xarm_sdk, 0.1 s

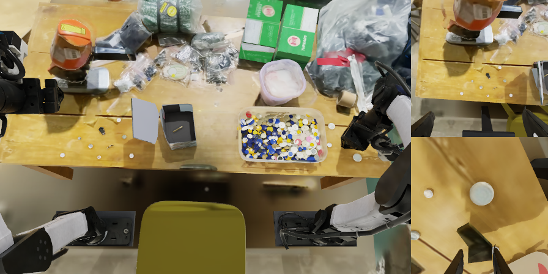R 252 -415 38, -6 2 -100, -77 63 6, 29. L 267 359 300, 46 2 -89, 3 -100 0, 92. Camera -6 6 851, 32 0 -95, 0 -100 0
right.set_servo_cartesian([252.1, -415.4, 38.3, 176.3, -1.3, -129.3])
right.set_gripper_position(273)
left.set_servo_cartesian([267.1, 358.8, 300.0, -179.7, -27.2, 1.5])
left.set_gripper_position(850)

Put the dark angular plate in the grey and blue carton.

right.set_servo_cartesian([263.0, -404.3, 104.5, 179.0, 0.9, -122.0])
right.set_gripper_position(0)
left.set_servo_cartesian([267.2, 358.8, 300.2, -179.7, -27.3, 1.5])
